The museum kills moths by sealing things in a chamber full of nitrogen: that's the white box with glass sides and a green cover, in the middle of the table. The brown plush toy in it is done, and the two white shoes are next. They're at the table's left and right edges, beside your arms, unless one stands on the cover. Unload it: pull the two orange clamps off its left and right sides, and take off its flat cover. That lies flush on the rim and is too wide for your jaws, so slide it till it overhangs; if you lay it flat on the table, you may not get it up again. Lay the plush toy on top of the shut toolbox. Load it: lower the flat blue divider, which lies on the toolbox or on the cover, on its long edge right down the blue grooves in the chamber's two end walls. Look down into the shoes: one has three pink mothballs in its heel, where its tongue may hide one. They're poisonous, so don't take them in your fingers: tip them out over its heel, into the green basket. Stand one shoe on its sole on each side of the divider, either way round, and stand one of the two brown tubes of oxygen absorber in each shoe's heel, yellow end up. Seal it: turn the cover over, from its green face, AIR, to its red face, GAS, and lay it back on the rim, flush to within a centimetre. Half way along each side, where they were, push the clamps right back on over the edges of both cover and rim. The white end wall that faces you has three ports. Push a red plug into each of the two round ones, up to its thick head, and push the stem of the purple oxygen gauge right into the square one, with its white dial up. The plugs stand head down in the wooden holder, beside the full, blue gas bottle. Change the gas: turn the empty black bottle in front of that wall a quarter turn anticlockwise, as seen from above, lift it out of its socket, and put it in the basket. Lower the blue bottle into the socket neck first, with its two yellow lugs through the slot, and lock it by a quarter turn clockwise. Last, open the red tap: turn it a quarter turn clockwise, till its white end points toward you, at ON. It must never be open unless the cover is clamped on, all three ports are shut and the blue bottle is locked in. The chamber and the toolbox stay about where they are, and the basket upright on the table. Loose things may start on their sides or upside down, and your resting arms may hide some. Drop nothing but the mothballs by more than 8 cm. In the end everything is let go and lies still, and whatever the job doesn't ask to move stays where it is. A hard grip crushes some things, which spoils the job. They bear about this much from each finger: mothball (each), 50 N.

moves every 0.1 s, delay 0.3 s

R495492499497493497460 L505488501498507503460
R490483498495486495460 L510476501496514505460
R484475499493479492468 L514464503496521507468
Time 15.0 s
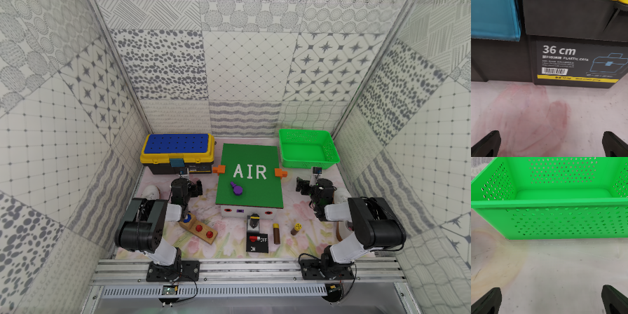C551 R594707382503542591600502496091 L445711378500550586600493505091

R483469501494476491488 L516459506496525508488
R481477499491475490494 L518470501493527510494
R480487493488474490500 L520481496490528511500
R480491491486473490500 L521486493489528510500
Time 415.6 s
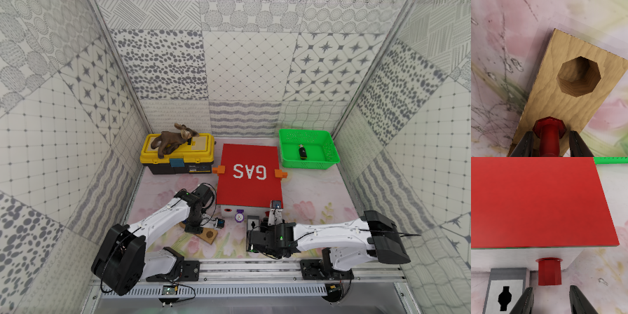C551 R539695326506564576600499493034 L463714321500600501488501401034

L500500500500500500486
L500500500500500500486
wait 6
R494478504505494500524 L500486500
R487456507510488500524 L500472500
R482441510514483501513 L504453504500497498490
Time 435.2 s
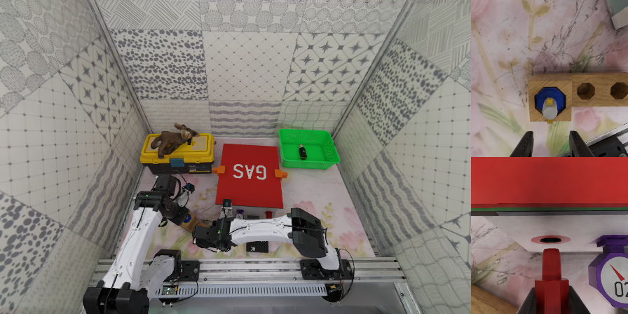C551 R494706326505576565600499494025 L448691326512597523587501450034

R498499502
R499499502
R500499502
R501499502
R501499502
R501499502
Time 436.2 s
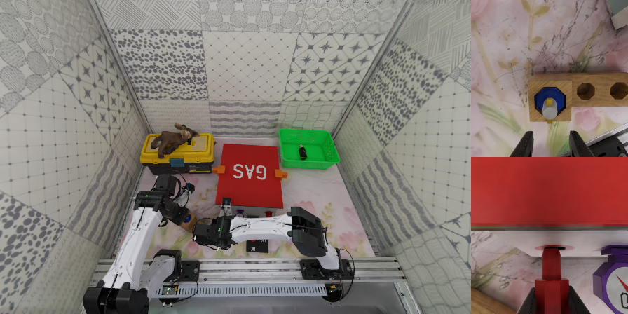C551 R493706328504576565600499495025 L448691326512597523587501450034

R501500503
R501499504
R501499505
R502499505
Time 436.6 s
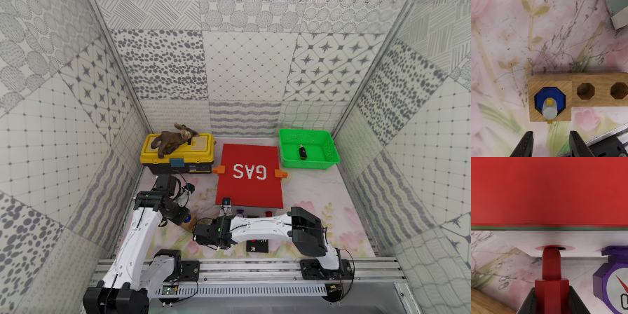C551 R493706328504576565600499496025 L448691326512597523587501450034

R502499505
R502499505
R502499505
R502499505
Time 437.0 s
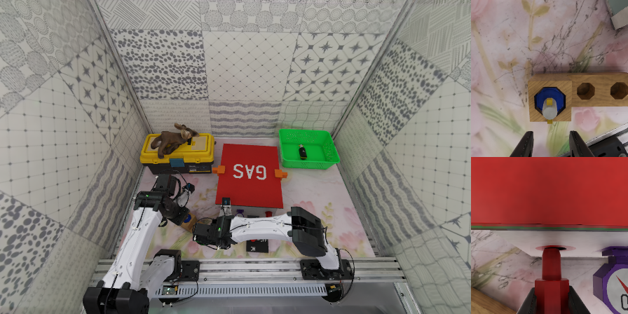C551 R493706328504576565600498496025 L448691326512597523587501450034

R500500500500500500490
hold
hold
hold
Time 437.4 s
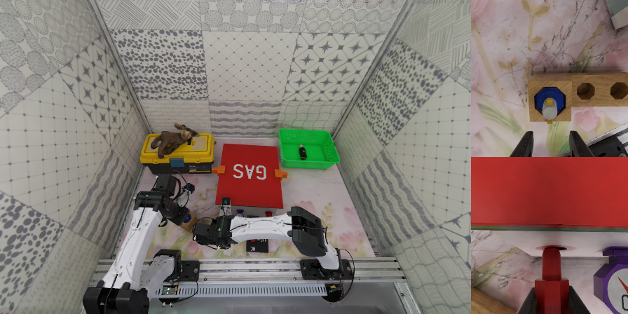C551 R493706328504577564600498496025 L448691326512597523587501450034

R500499500500501501490
R501498499500502502490
R501499501
R501500503
R500499503
R499498502
R499497502
R499495502
R500494502
R501494503
R502494502
R504495502
R504497502
R504498502
R502499502
R501500502
R501498503
R501496504
R501496506
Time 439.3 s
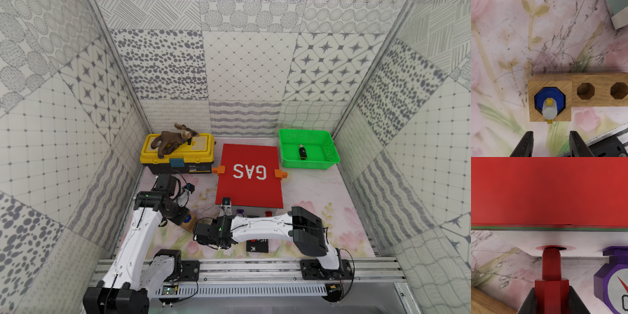C551 R493706328503577564600499496025 L448691326512597523587501450034

R501497507
R501497507
R501497506
R501497506
R501497506
R501496506
R501497506
R501497506
R501497506
R502497503
R503497500500503500490
R503497497
R504497497
R503497494
R502497491
R501497491
R498497492500500500490
R498497494
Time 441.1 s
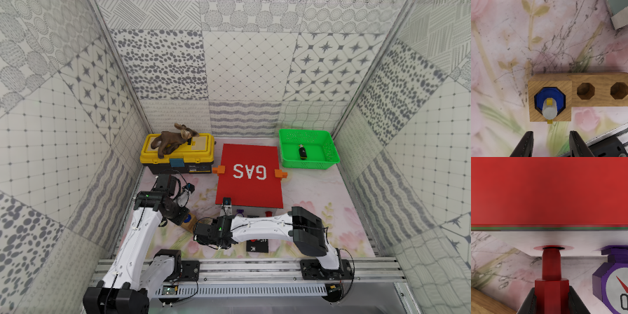C551 R494706328504577564600499494025 L448691326512597523587501450034

R498497494
R498497494
R498498494
R498498494
R498498494
R498499495
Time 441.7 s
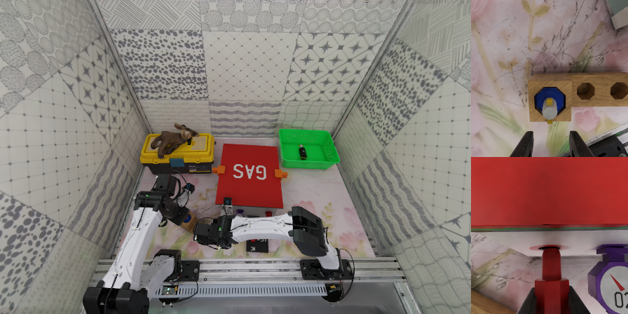C551 R494706328505577564600499493025 L448691326512597523587501450034

R499500498
hold
R501502501
R501502501
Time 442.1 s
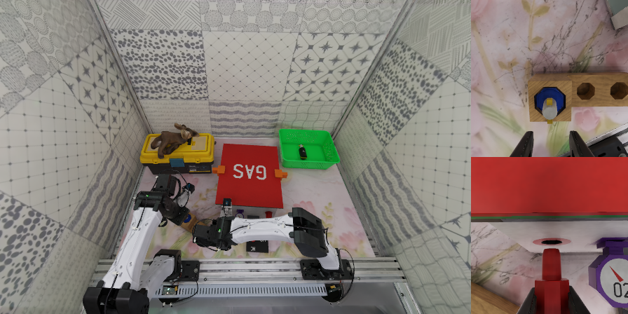C551 R494705326504577564600500494025 L448691326512597523587501450034

R501502501
R501502501
R501502501
R501502501
R501502501
R501502501
R501502501
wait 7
R501501501501499499490
R501501502501499498490
R500501502
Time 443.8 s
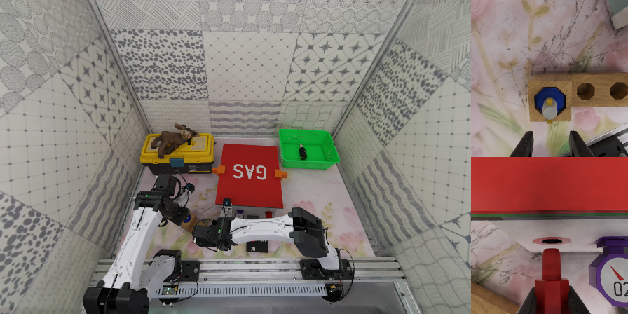C551 R494705326504577564600500494025 L448691326512597523587501450034

R500500503
R499499503
R499498504
R499498505
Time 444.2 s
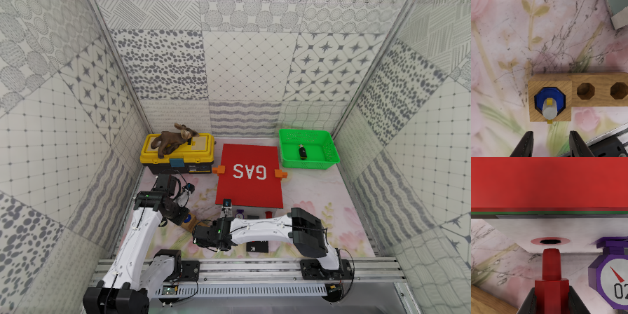C551 R494706326505576565600498494025 L448691326512597523587501450034

R499498505
R500498506
R500498505
R500498505
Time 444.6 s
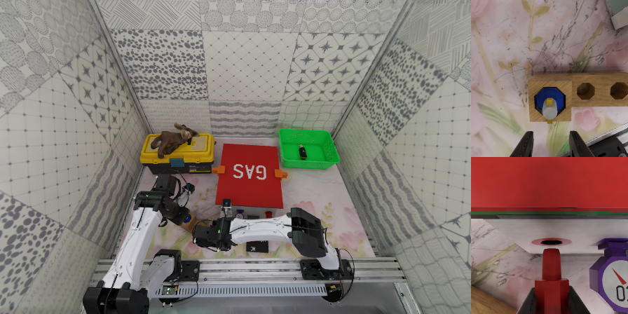C551 R494706327505576565600498495025 L448691326512597523587501450034

R500498505
R500498505
R500498506
R500498505
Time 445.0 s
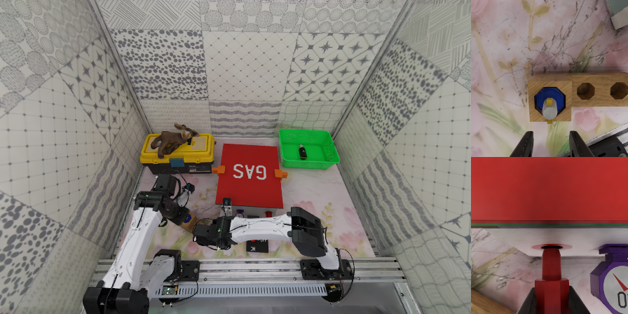C551 R494706328505576565600498495025 L448691326512597523587501450034

R500498505
R500498505
R500498505
R500498505
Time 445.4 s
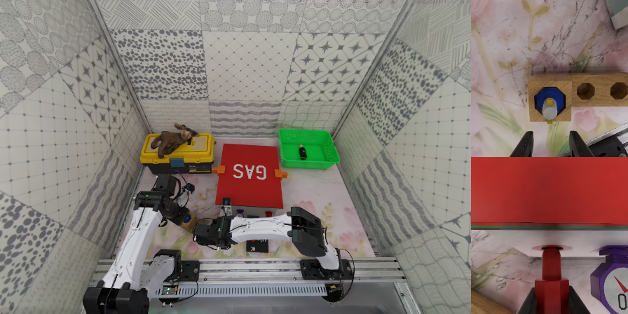C551 R494706328505576565600498495025 L448691326512597523587501450034

R500498505
R500500500
R500500500500500500490
hold
hold
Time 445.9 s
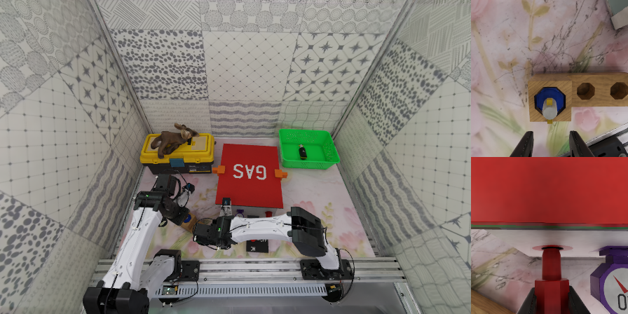C551 R494706328505576565600497496025 L448691326512597523587501450034

R500498500500501501490
R500496499499501502490
R500497501500502502490
R500498503500502502490
R499498503
R497497503
R498495503
R498494503
R499493503
R500492503
R501493502
R503494502
R503496502
R503497502
R501498502
R500499502
R500497504
R500495505
R500495506
R501495507
R500496507
R500496507
R501495507
R500496507
R500495507
R500496507
R501495507
R500496507
R500497503500502502490
R500498501500502502490
R500500498499502502490
R500501496499502502490
R500501493
R500501491
R500500491
R500501491
R500501492
R500501493
R500501493
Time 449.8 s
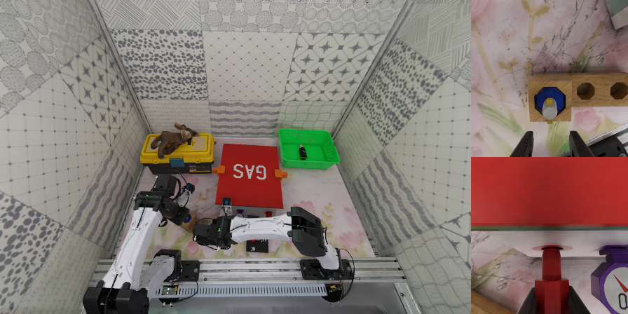C551 R494706328505576565600499494025 L448691326512597523587501450034

R500501493
R501500493
R500500494
R499500494
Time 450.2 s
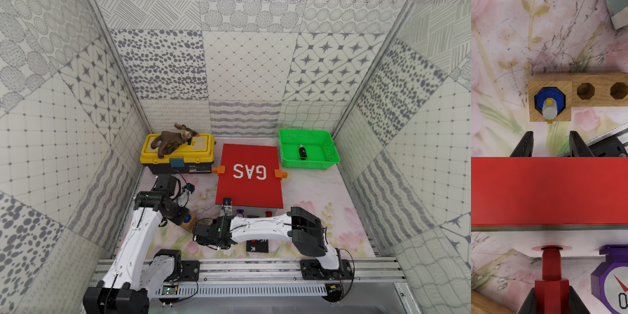C551 R494706328505576565600499493025 L448691326512597523587501450034

R498500496
R498500498
R498500499
R498500500
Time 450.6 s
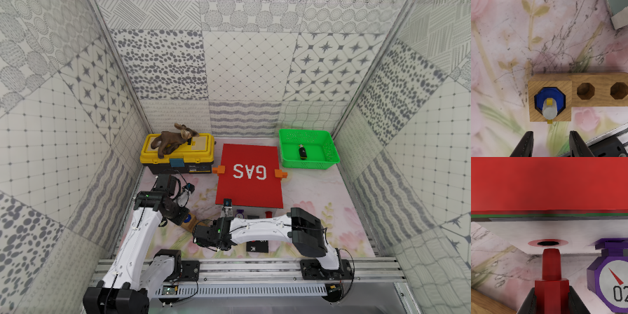C551 R495706326506576565600498493025 L448691326512597523587501450034

R498499500
hold
hold
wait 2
R499500502500498500490
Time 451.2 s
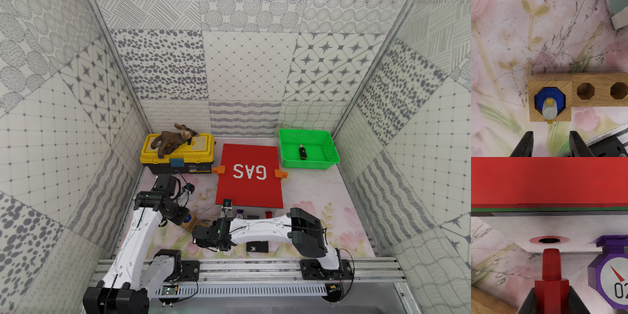C551 R494706326505577564600499493025 L448691326512597523587501450034

R498500505
R499500505
R500500506
R501500505
R502500506
R503500506
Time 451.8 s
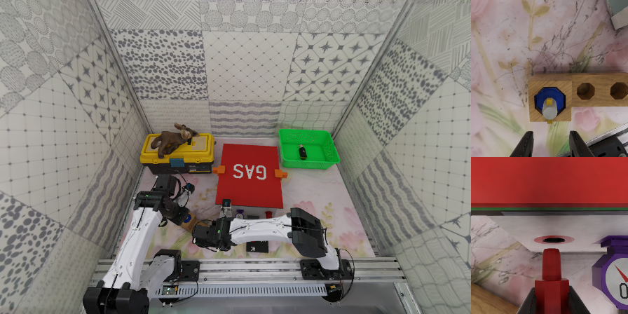C551 R493706326504577564600499495025 L448691326512597523587501450034

R503500507
R503500507
R503500507
R503500507
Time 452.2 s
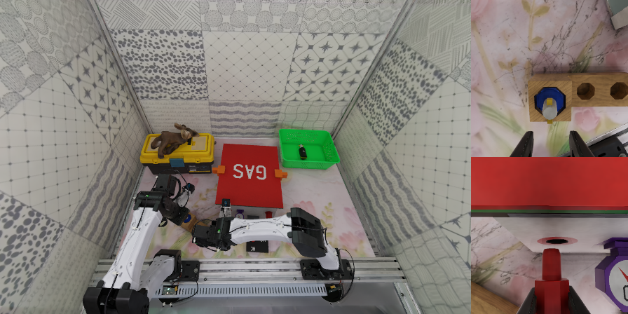C551 R493706326503577564600499496025 L448691326512597523587501450034

R503500507
R503500507
R504500507
R504500506
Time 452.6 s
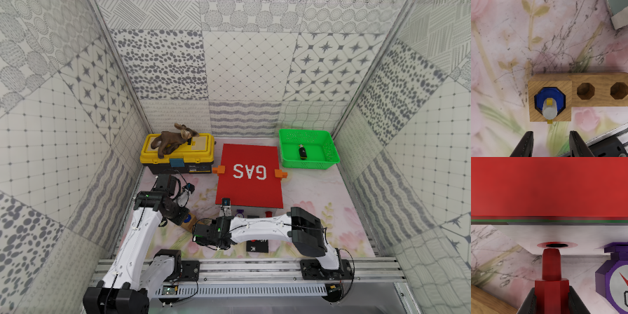C551 R493706327503577564600499496025 L448691326512597523587501450034

R504500506
R504500506
R504500506
R504500506
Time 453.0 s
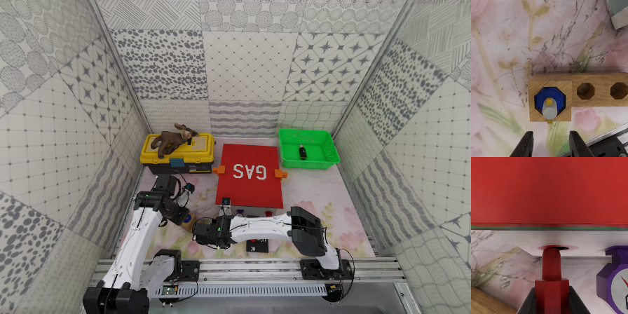C551 R493706328503577564600499496025 L448691326512597523587501450034

R504499506
R504500505
R504499505
R504498505
R500500500500500500490
R500500500
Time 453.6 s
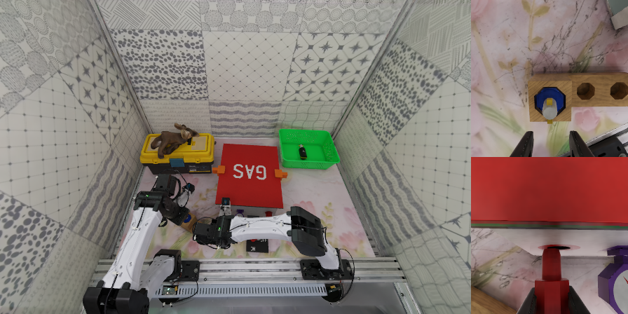C551 R493707328503577563600499497025 L448691326512597523587501450034

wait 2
R502497500501501500490
R504495499502502500490
R504496501502503500490
R504497503503503500490
R503496503503503500490
R502496503503502500490
R502494503503502500490
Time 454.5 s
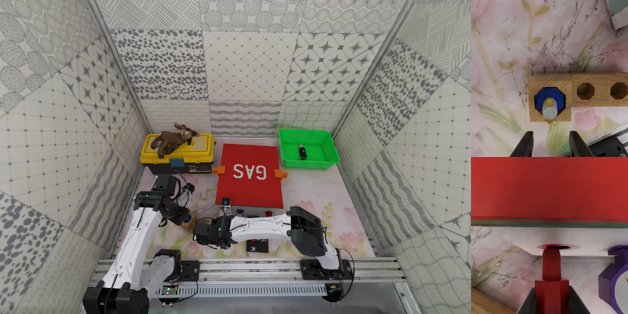C551 R493708328503577563600499497025 L448691326512597523587501450034

R502492503503502500490
R503492503503502500490
R504491503503502500490
R506492503503502500490
R507493503503502500490
R507494502503502500490
R506495502503502500490
R503494503503502500490
R500494503503502501490
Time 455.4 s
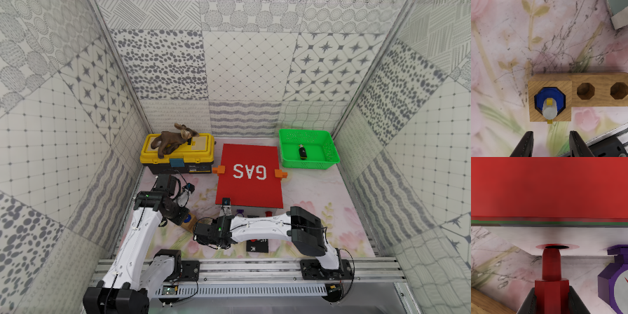C551 R494708328504577563600498496025 L448691326512597523587501450034

R500492504503502501490
R500491505503502501490
R500491506503502501490
R500491507503502501490
R500491507503502501490
R501491507503502501490
R501491507503502501490
R500491507503502501490
R500491507503502501490
R500491507503502501490
R500491507503502501490
R500491507503502501490
R500491507503502501490
R500492507504502501490
